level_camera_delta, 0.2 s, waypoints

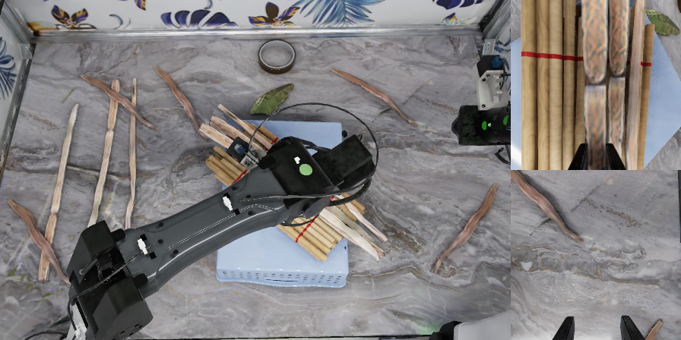R 389 684 394, -1 88 47, 100 0 1, 37. L 45 681 282, -10 88 47, 59 -33 74, 15. Camera 838, -1 91 41, 100 1 0

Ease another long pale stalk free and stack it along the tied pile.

R500500500499499500501 L490515498499500508485
